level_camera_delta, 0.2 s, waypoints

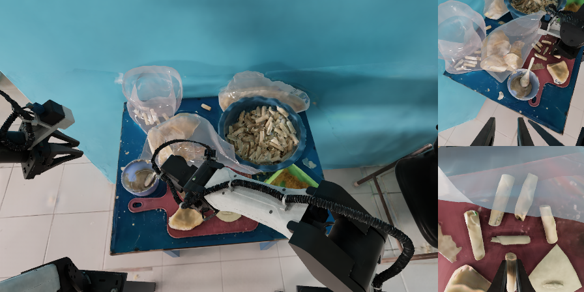R -28 707 210, 2 97 24, 100 -1 -6, 10. L -300 498 251, 62 72 33, 47 0 -88, 24. Camera 735, 0 89 46, 100 0 0

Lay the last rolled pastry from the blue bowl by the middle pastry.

R502503499499499499498 L500500500500500500501
